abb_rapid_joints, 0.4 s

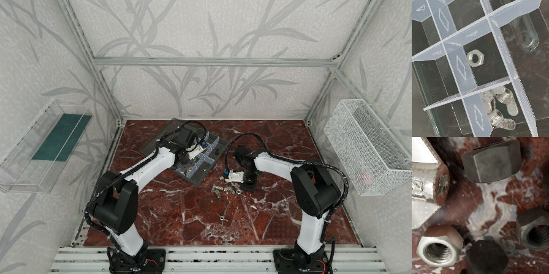R joints 31 110 71 -51 0 -42, 288 -134 16, -1 -1 -100, 95 -30 -1, 15. L joints -27 97 73 -39 -8 32, 377 141 123, 46 -8 -89, -76 -56 -34, 40. Camera -117 51 886, 63 0 -77, 0 -100 0
T_ROB_R: MoveAbsJ [30.5,110.3,70.6,-51.1,0.3,-41.7], vmax, fine, tool0;
T_ROB_R: g_MoveTo 14.9;
T_ROB_L: MoveAbsJ [-27.2,97.3,73.3,-39.0,-8.1,32.4], vmax, fine, tool0;
T_ROB_L: g_MoveTo 40.1;

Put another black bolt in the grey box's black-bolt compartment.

T_ROB_R: MoveAbsJ [30.4,110.9,94.8,-67.7,-0.7,-16.2], vmax, fine, tool0;
T_ROB_R: g_MoveTo 0.0;
T_ROB_L: MoveAbsJ [-28.7,95.1,72.5,-48.6,-1.5,-14.1], vmax, fine, tool0;
T_ROB_L: g_MoveTo 41.1;
